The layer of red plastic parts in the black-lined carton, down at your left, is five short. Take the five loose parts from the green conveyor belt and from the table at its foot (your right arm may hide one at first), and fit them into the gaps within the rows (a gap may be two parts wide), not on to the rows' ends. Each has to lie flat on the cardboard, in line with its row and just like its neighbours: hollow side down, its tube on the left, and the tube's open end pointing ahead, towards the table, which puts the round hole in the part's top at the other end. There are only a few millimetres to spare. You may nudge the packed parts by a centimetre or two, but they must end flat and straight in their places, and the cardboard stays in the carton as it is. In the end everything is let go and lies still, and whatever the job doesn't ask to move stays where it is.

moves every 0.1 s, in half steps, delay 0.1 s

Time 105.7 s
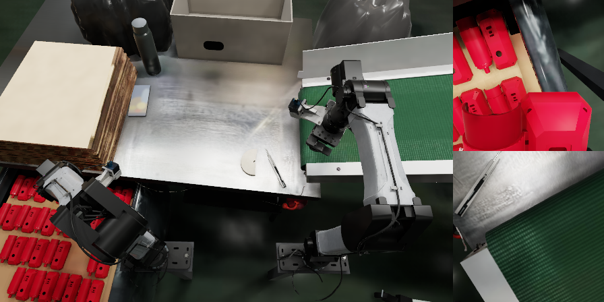C562 R565664347500597523551480584094 L406710308507599510592497461069

L416528401507488504490
L411536405507490504490
L402534408507488507490
L387528409508486510490
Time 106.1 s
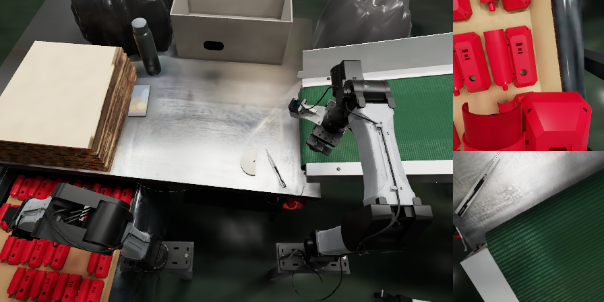C562 R565664347500597523551480584094 L393717286510599511597493478069

L391522418509488512490
L401520424507490511490
L428512446505494510490
L446506462505496508490
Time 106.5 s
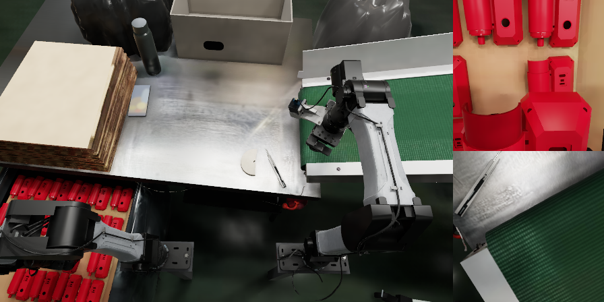C562 R565664347500597523551480584094 L380721274507599514599495487069

L467500482505500508490
L478496493506502506490
L486496500504502505490
L487494502504502505490
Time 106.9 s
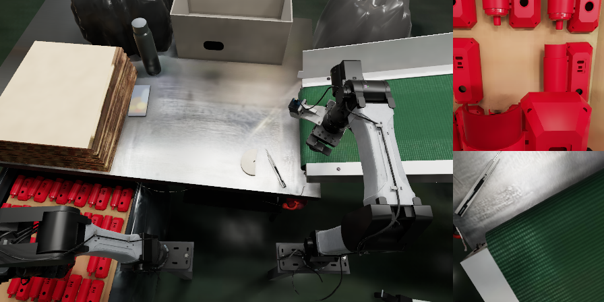C562 R565664347500597523551480584094 L376723270505599514599497489069

L487494502
L487494502
L488496500
L491496499
L496500500
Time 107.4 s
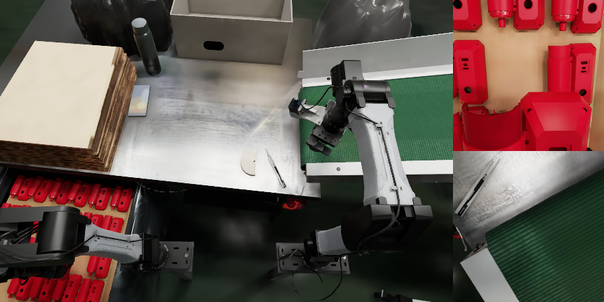C562 R565664347500597523551480584094 L375722270503599516599499488069

hold
hold
hold
L498514503
L495526508
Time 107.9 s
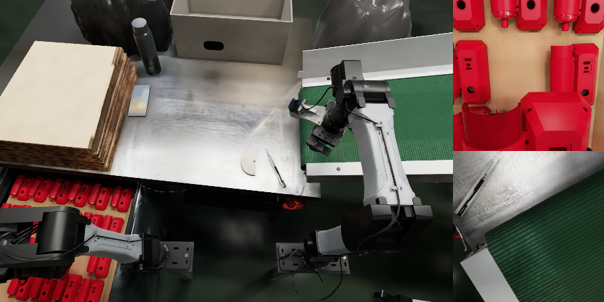C562 R565664347500597523551480584094 L375722270503599516599499488069

L492554516
L491572525
L496570526
L496574528
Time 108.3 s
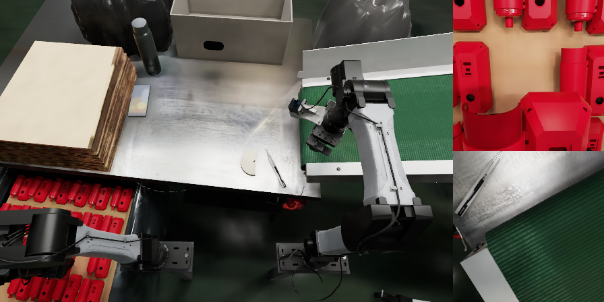C562 R565664347500597523551480584094 L373730272503599516599499488069

L490572527
L491568525
L495558523
L496548521
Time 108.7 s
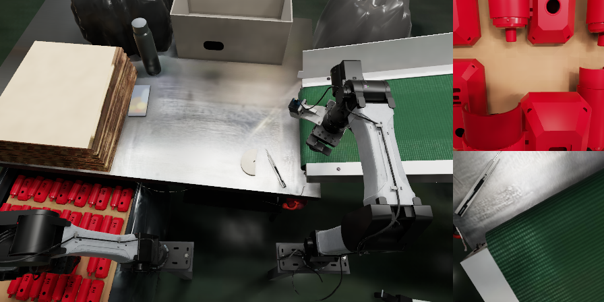C562 R565664347500597523551480584094 L371742275504599516599498487069

L498530515
L504518512
L506508509
L509506508
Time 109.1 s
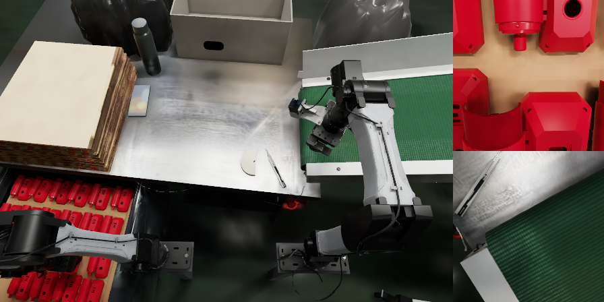C562 R565664347500597523551480584094 L370745276502599516599500488069

L514504508
L514504508
L515514507
L511522505
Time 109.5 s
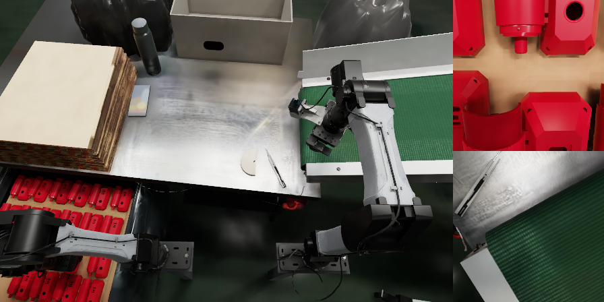C562 R565664347500597523551480584094 L370745277502599516599500488069

L508528503
L504528500
L502524501
L500516500
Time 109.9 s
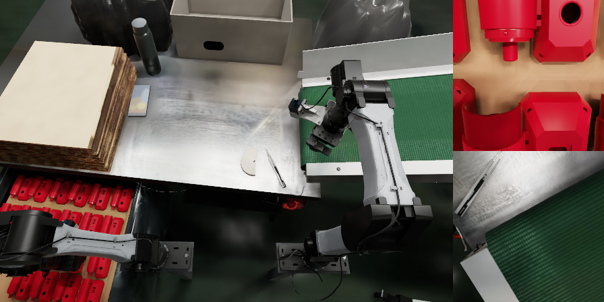C562 R565664347500597523551480584094 L371749277503599516599499489069

L500514500
L503516499
L504520500
L504518500
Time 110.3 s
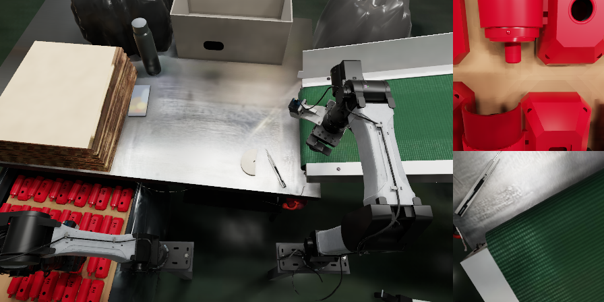C562 R565664347500597523551480584094 L371751277502599516599500489069

L504512500
L503506499
hold
L504502500
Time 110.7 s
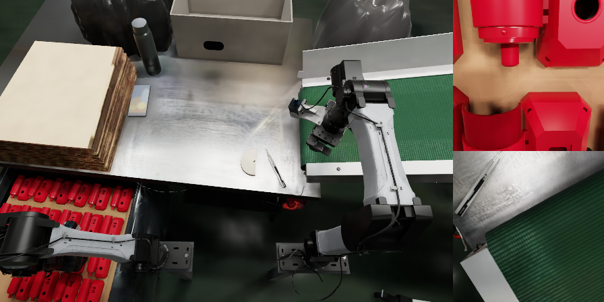C562 R565664347500597523551480584094 L371753277502599516599500489069

L504502500
L504502500
hold
hold
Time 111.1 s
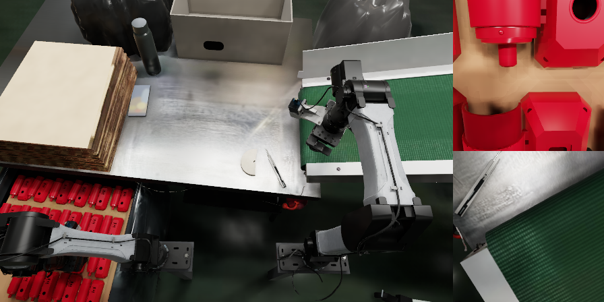C562 R565664347500597523551480584094 L371753277502599516599499489069

hold
L502502501500500500514
hold
L500500500500500500496
L500500500500500500488
